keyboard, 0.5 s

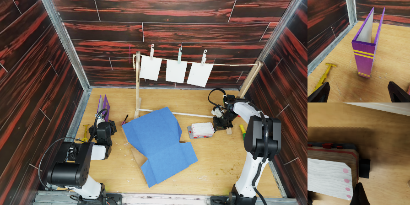R 364 849 474, -22 97 -2, 97 22 5, 0. L -301 806 485, -39 41 83, 92 7 39, 91. Camera 893, 0 78 63, 100 0 0

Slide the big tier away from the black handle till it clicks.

R> a13 f2 s4 e1
